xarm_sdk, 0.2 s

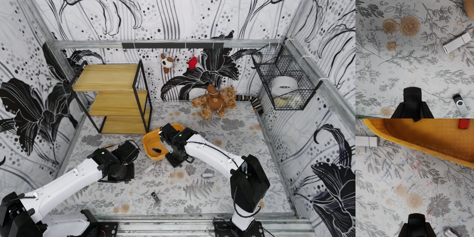R 262 -48 122, 17 14 -98, 65 -76 0, 17. L 195 173 114, 20 3 -98, 14 -99 0, 18. Camera -111 -72 883, 63 2 -78, 0 -100 -3
right.set_servo_cartesian([262.0, -48.1, 122.2, 180.0, -12.5, 40.4])
right.set_gripper_position(160)
left.set_servo_cartesian([195.1, 172.6, 113.9, -180.0, -11.7, 7.9])
left.set_gripper_position(169)

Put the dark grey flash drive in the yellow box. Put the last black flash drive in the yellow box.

right.set_servo_cartesian([296.6, -31.0, 114.2, 179.9, -11.0, 40.3])
right.set_gripper_position(25)
left.set_gripper_position(53)
